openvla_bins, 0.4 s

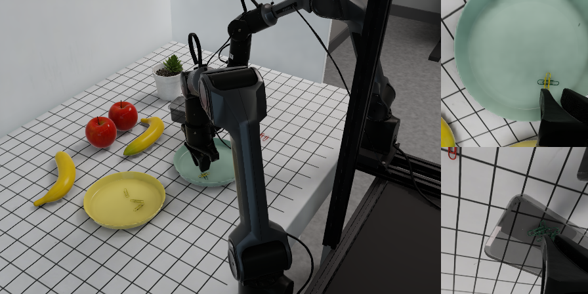R 45 -140 1431, -3 80 60, -94 -22 25, 9. L -44 41 1183, 6 78 62, 52 51 -69, 19. Camera 776, 1 -81 -59

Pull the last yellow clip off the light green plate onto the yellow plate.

127 111 105 131 120 128 51 130 142 140 128 128 128 51
